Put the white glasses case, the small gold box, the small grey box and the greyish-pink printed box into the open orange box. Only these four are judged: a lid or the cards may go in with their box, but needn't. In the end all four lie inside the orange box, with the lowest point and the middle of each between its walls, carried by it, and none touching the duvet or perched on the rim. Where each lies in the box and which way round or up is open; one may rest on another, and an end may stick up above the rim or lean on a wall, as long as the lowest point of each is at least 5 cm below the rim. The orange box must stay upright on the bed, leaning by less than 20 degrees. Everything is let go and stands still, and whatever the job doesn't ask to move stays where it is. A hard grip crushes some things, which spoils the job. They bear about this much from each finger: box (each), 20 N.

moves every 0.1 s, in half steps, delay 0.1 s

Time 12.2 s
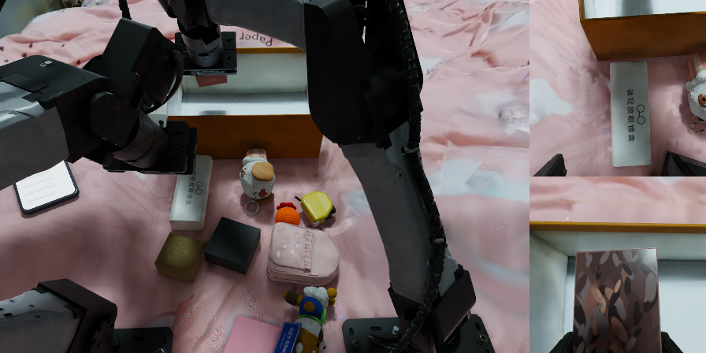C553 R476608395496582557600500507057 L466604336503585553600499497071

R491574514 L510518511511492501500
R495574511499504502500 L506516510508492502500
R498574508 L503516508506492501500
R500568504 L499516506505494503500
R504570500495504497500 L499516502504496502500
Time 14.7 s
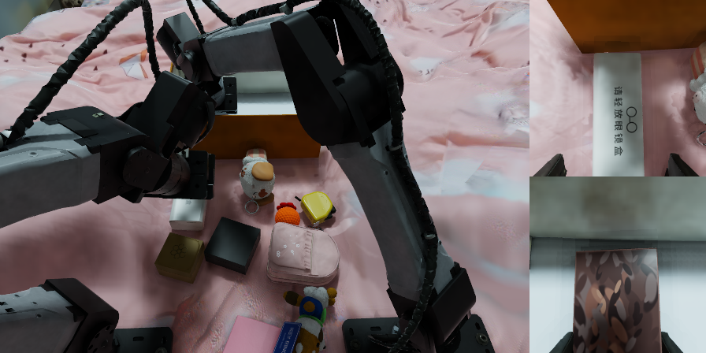C553 R476630395497583556600500506057 L470615335500582557600500499071

R504504500
R503504499
R501504498
R501504498
R503504499
R503504499
R501504498
R501504498
R501504498
R501504498
R501504498
R501504498
R503504499
R503504499
R503504499
R501504498498498499520 L505514507504500497500
R501504498498498499520 L511530514504498495500
R499488497498498499512 L510544516504498495500
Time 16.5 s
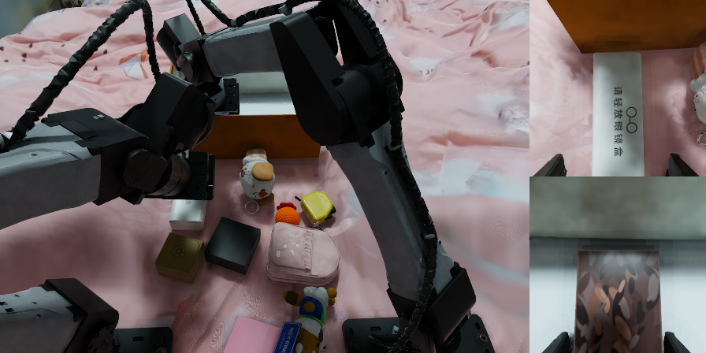C553 R476631395498583555600499505071 L470616335501582557600500499071

R498462499 L512550517504498495500
R497428501 L510546516506500496500
R496396503 L509540513506500496500
R491366505503492504500 L509530513506500496500
R493352501500486504500 L509522513506500496500
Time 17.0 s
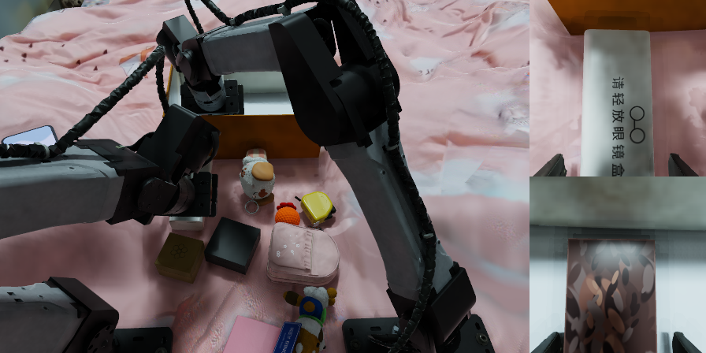C553 R477630394500585553600496505077 L470627336500583556600500499071

R498346495497480505500 L507520512
R517352479493472505500 L505522509504500497495
R534358465490466506500 L504524506501500498495
R532380465493470505500 L505518504501500498495
R539398456495466506500 L504512502500500500495
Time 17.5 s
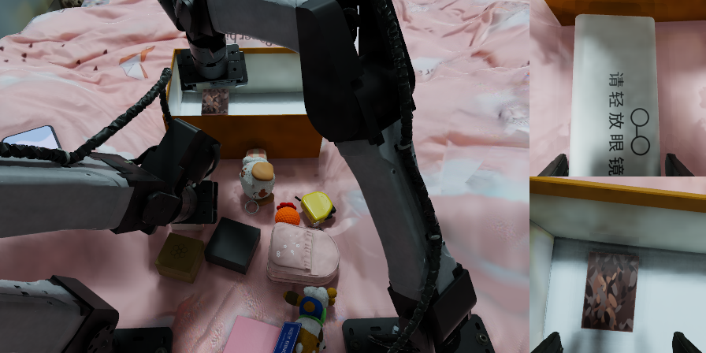C553 R479613394496587549599496516077 L470632336501582557600500499066

R545420444491462505500 L503508499497500501495
R555438431488456503500 L500506500497500501495
R558434435488454506500 L500506500497500501495
R560434435490454506500 L500504500499500502495
R556434434491452505500 L502504501499500502495
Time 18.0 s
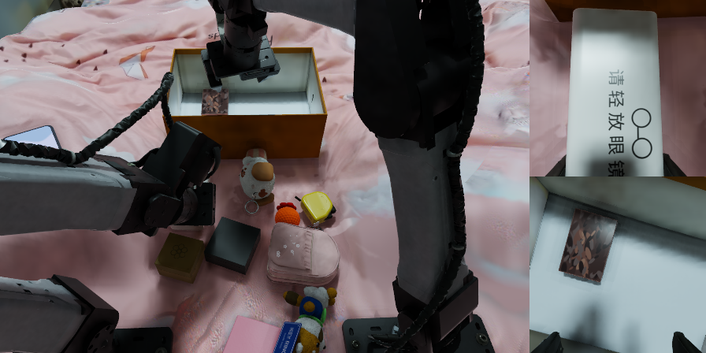C553 R491607385489592538594497534077 L470633336501582557600500500058

R555438431491450505500 L500504500499500502495
R554442428490450502500 L500504500499500502495
R557446427490450502500 L500502500500500500495
R558446426490452502500 L500502500500500500495
R559448424490452502500 L499494497498500499495
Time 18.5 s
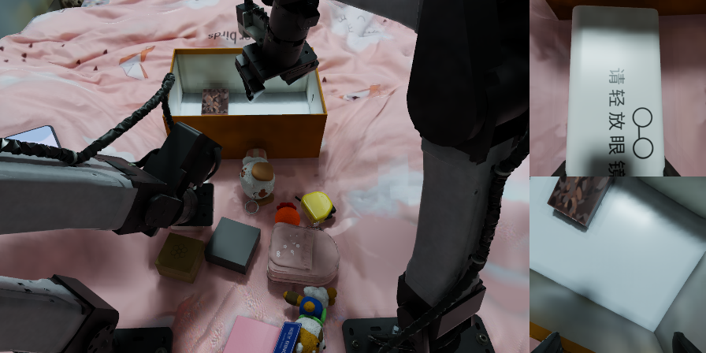C553 R505602375485595527584498555077 L470633336500582557600500500052

R559450424491452500500 L500484496497500501508
R557450423491454500500 L498464490
R556454425493456501500 L498446486
R546456431494462504500 L499424488
R536458439496468505500 L501420494
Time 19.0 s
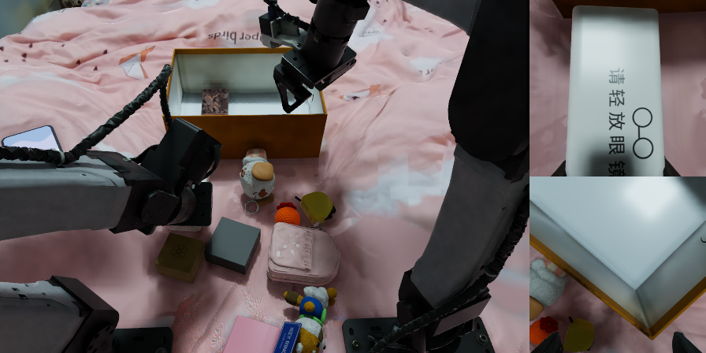C553 R519599365485598516570499572077 L470630334500583555600501499053

R519460451497476505500 L498436495
R511464459499480506500 L494448495
R509466462500484509500 L494456495
R510466465500486509500 L497452501503498499500
R504464469502490510500 L500456504505498498500
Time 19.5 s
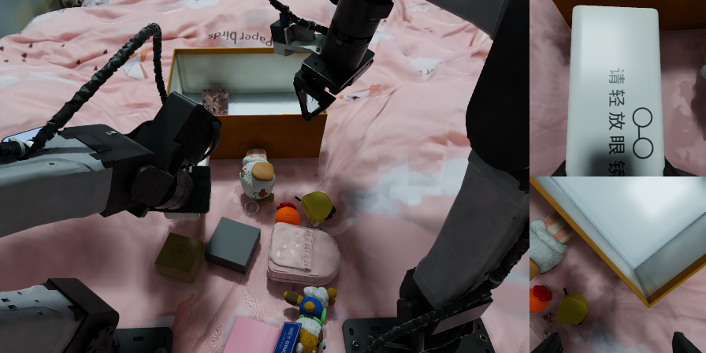C553 R524598360486598512562499579077 L470621333500584554600501499053

R501464470502490510500 L500466504505498498500
R504464469502490510500 L500474504
R502466472502490510500 L501474507505498498500
R502466472502490510500 L502474510507500499500
R501466470502490510500 L502472510508500497500
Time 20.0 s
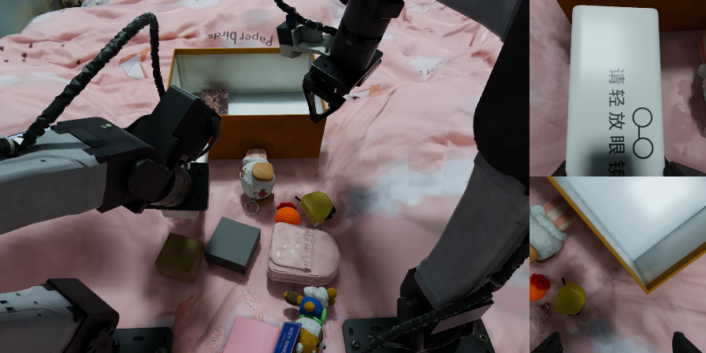C553 R527597359486598511559499581077 L470619333500584554600501499053

R504466469502492510500 L502476510508500497500
R504464469502492510500 L502484505
R500464471502492510500 L499494502
R494468475501494512500
R492470476501494512500
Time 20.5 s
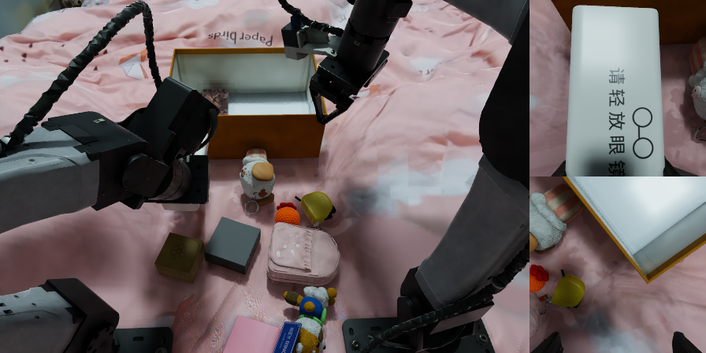C553 R529597357487599510557499582077 L470616334501582557600500500053

R492468479503496512500
R492468479504496511500
R492468479504496511500
R492472480502496510500
R493484488501496507500
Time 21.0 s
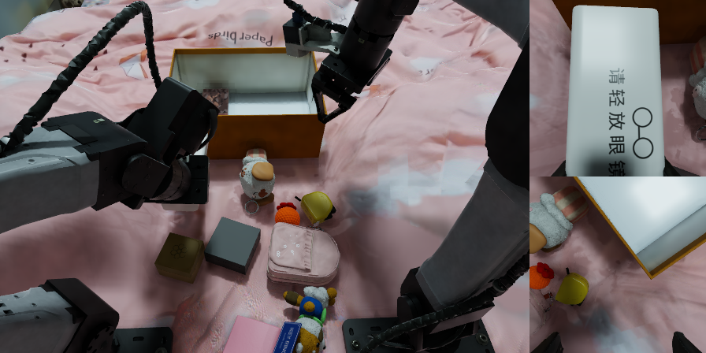C553 R529594356484598511556500583077 L470616334500582557600500500053

R495496496
hold
hold
hold
hold
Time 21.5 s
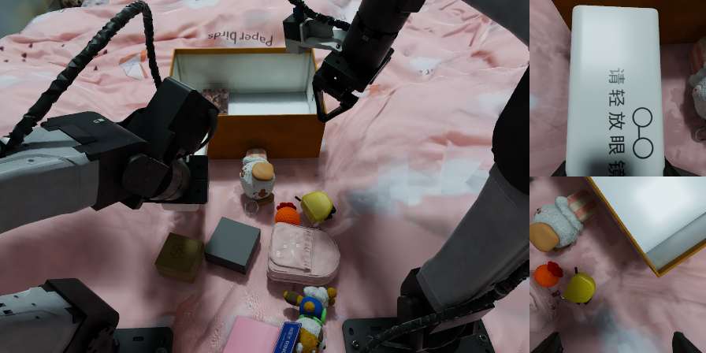C553 R528592354481598511555501583077 L470616334501582557600500499053

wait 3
L501478498497508501500
L502456496497516501500
L505428498497526501500
L505414498496532500500
L505424494493536501500
L514434502490540502500
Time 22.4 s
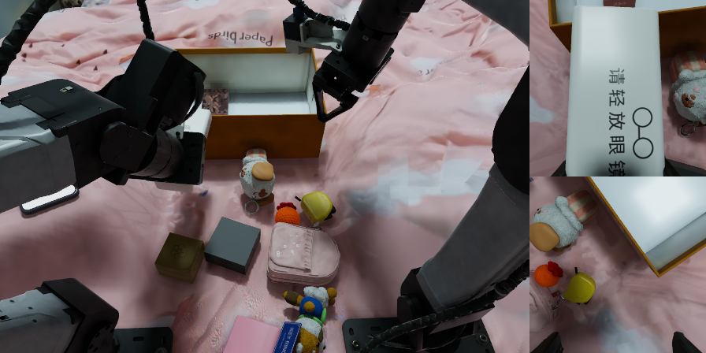C553 R528592354481598511555501583077 L470603336506580559599500490053

L522444515490542502500
L525454521491538500500
L534470536492540498500
L539480548492542498500
L548490563493546497500
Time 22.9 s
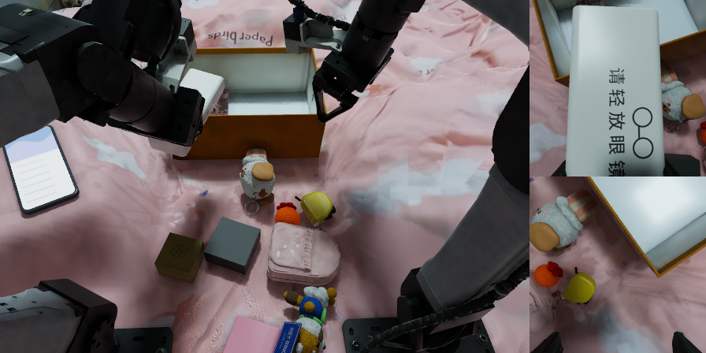C553 R528593354481598511555501583077 L472591342515581556596502471053

L552494572497548496500
L554498572499550493500
L553496574502550492500
L553492579503548490500
L553490579503548490500
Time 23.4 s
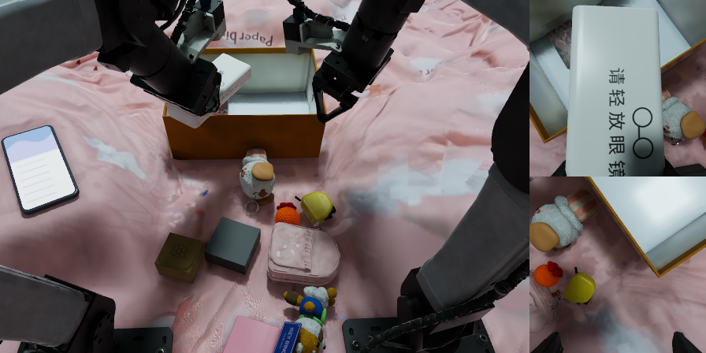C553 R528593354481598511555501583077 L478591356526584547586502449053

L553492579503548490500
L551496575500546491500
L549500570497546492500
L547504564495546491500
R490510484 L547508560493546492500
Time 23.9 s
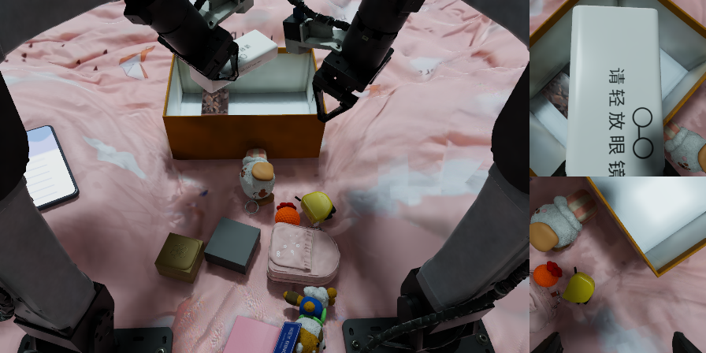C553 R528593354482598511555501583077 L485589373537583541571504429053

R479520470499498497500 L544510556491544491500
R469532450498494495500 L545514555491544491500
R459534434500492496500 L542520551489542490500
R456528430502492496500 L540536546489542490500
R458528431502492496500 L540550541488542492500
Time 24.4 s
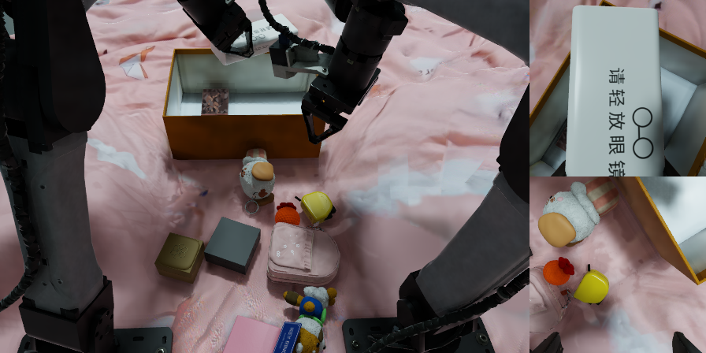C553 R524599347485599506551502586077 L492589390545583533552505415053

R458530435503492495500 L536568531489540490500
R460534434501492494500 L533580524492538489500
R460536434503492495500 L525586512492528489500
R460534434502494496500 L522586510494520488500
R462534435502494496505 L520586509497512488500
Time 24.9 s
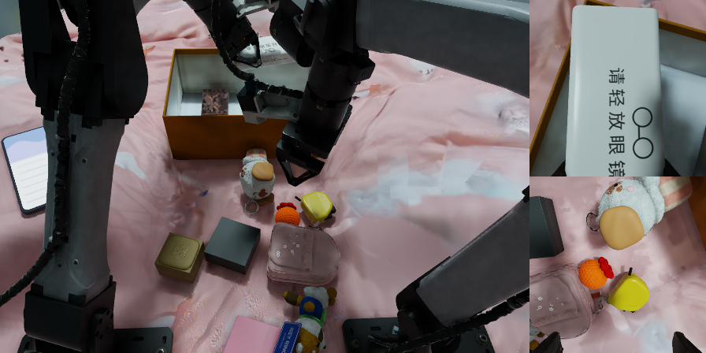C553 R514607332489599503542502591077 L497603398549584522534505406053

R463532438502494496505 L519594507497508488500
R469530445501496498500 L518600504495506487500
R474524452503498499500 L519596502493504486500
R485514471 L519570502493504486500
R488510474504500502500 L519562498493504488500
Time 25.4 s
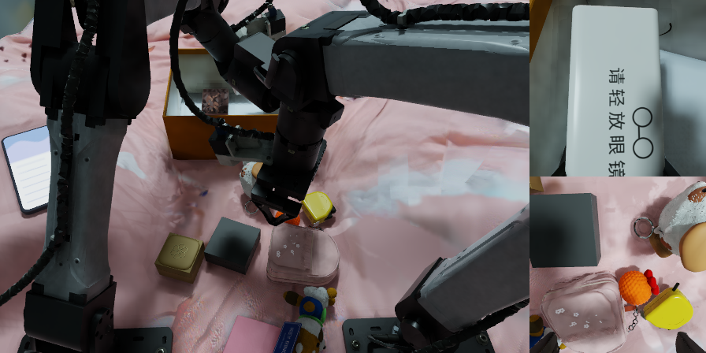C553 R508612322492600501536502593081 L497616399550584522532505406053

R491510478502500501500 L520556494491504487500
R493510477 L519552489490504489500
R495510478 L519556484488504488500
R497510479500498500500 L519556483485504489500
R498508481 L519548483487504489500
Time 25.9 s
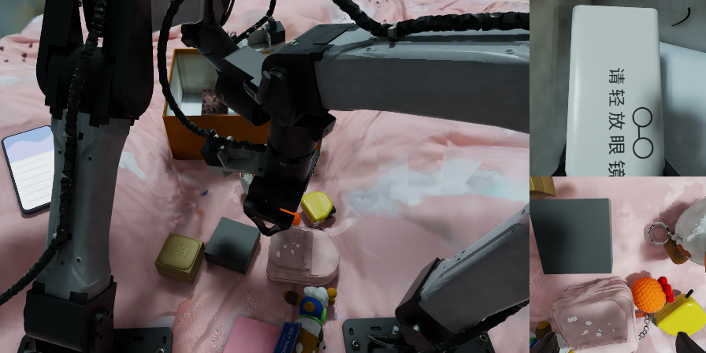C553 R506614320492600502535501594081 L497622400550584523532506406053

R498508481 L519546483487504489500
R496510480 L518544482487504489500
R498510481 L515542483485504489500
R500510482 L515544483485504489500
R500512482 L516546481485504489500
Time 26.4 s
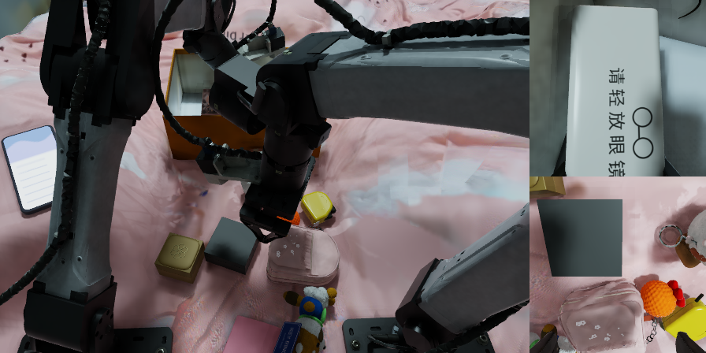C553 R505615318493600501534501594081 L497625401550584523532506406053

R501510483 L518546480485504489500
R502506486 L519546478485504489500
R503504490 L517542477485504489500
R503504490 L516540476485504489500
R505504489 L515534478485504489500
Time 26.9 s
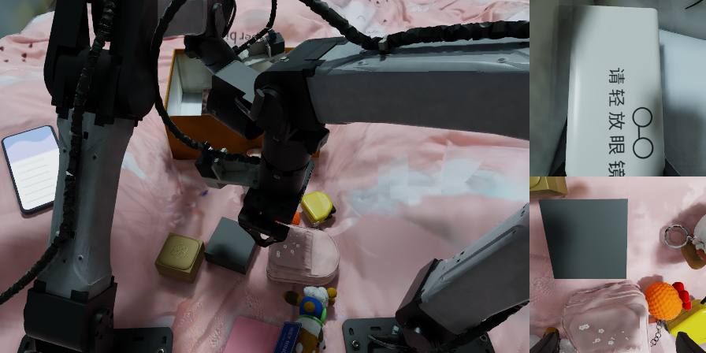C553 R504616317493600501535502594081 L497627401550584522532506406053

R505504489 L517532479485504489500
R504500491 L517532479485504489500
R500496496 L517530477485504489500
L514526480487502489500
L511514485493502492500
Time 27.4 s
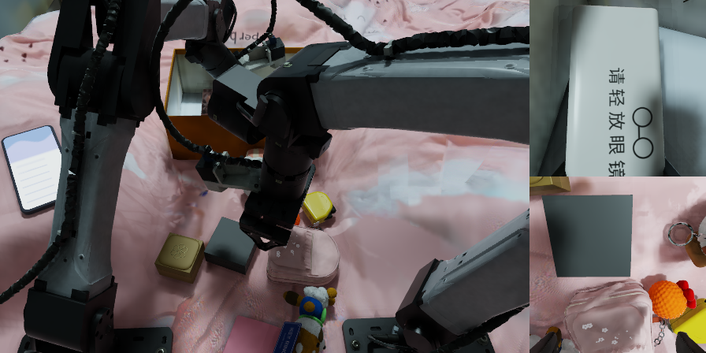C553 R505616316492600502534501594081 L498631400552583519532502405053

L508504493496500494500
L505498498
hold
hold
hold
